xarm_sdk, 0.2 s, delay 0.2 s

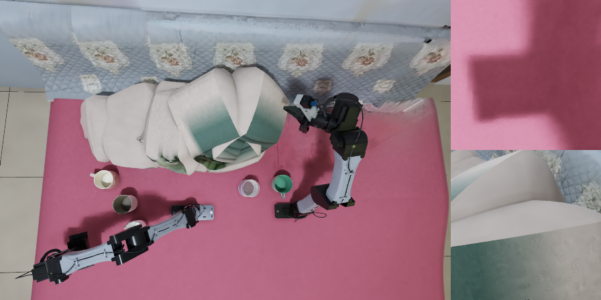R 378 -78 441, 44 78 -43, 88 -46 7, 0. L -122 688 86, 8 8 -99, 97 22 10, 92. Camera 117 200 1220, 15 -9 -98, -1 -100 9
right.set_servo_cartesian([378.1, -77.6, 440.9, 170.3, -64.0, 71.2])
right.set_gripper_position(0)
left.set_servo_cartesian([-122.0, 687.7, 86.1, 174.5, -3.5, 102.9])
left.set_gripper_position(848)

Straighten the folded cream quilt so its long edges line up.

right.set_servo_cartesian([363.5, -90.9, 435.8, 178.5, -62.8, 63.3])
left.set_servo_cartesian([-122.0, 687.9, 86.3, 174.5, -3.6, 102.9])
left.set_gripper_position(849)
